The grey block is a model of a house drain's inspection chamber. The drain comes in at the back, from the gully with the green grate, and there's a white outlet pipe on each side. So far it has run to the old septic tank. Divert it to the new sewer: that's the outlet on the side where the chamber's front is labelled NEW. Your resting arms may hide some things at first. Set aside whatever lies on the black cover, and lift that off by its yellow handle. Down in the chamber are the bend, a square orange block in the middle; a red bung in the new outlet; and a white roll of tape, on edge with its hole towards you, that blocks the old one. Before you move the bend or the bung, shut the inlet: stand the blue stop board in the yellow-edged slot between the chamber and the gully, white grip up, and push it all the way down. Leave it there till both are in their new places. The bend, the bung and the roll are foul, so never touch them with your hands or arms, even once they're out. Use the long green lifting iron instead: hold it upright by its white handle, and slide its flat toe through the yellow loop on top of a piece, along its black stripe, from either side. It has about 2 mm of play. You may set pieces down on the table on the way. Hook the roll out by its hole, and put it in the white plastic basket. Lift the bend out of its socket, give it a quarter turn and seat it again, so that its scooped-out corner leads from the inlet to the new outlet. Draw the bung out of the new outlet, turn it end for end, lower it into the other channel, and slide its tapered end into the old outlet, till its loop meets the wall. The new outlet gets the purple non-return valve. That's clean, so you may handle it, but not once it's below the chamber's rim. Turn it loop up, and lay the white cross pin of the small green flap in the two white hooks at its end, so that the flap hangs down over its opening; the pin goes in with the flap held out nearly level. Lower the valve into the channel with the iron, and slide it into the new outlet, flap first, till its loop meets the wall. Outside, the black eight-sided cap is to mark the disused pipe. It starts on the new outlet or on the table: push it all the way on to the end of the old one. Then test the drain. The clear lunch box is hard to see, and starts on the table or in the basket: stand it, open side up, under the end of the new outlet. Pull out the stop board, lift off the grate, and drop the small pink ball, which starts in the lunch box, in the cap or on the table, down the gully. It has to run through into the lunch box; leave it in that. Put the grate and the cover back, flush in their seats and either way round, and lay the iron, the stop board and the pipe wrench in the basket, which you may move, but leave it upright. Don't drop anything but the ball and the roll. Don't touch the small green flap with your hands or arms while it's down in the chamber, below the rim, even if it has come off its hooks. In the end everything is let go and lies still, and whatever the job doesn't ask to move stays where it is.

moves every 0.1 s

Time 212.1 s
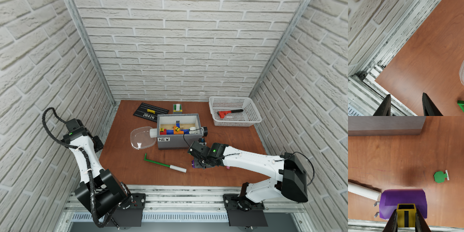C550 R541693328494594533600504505023 L401672335478594527577500563042

R513509504502506495490
R515507502502505495490
R518505501501505494490
R519506500501504494490
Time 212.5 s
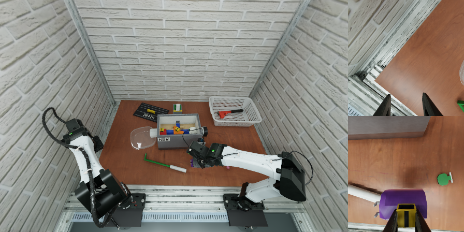C550 R539694329493594534600506504023 L401672335478594527577500563042

R519506499501504493490
R519506499501504493490
R517504498500504494490
R514502498500503495490
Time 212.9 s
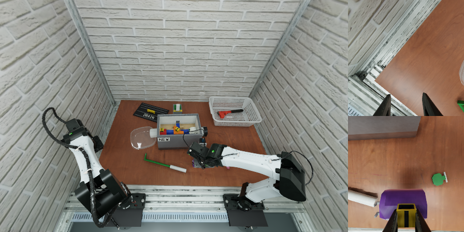C550 R542695330498594535600502501023 L401672335478594527577500563042

R509501498500501497490
R505500498
R502499499
R500498500
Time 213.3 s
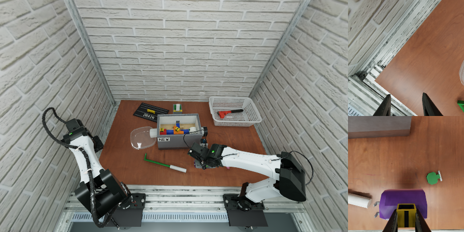C550 R544696329501594535600499500023 L401672335478594527577500563042

R499498500
hold
hold
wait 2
R501510500499500499490
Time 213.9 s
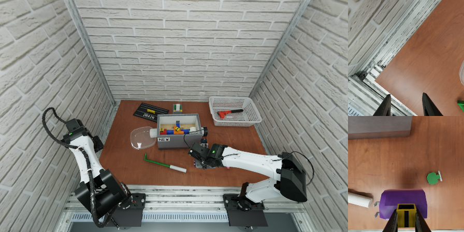C550 R544696329500594535600500500023 L401672335478594527577500563042

R503519500499500498490
R502524501
R498524503
R494520505
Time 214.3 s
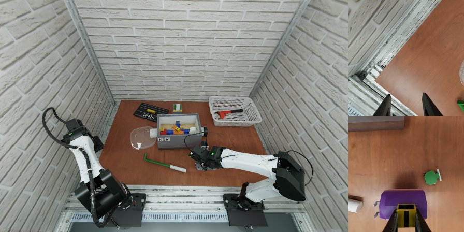C550 R547702329503594534600497499023 L401672335478594527577500563042

R493516506502499502490
R492512506502499503490
R493510506502499503490
R493507506502499503490
